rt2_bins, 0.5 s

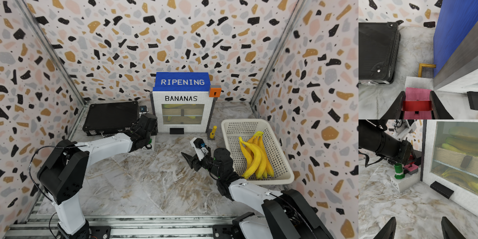R 305 -112 140, 68 69 -24, 71 -70 1, 62. L 467 94 121, 83 7 -55, 11 -99 3, 34. Camera -60 -57 795, 64 -2 -77, -1 -100 1

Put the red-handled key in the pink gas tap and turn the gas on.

0 128 128 126 128 129 128 88 128 128 127 127 129 129 120
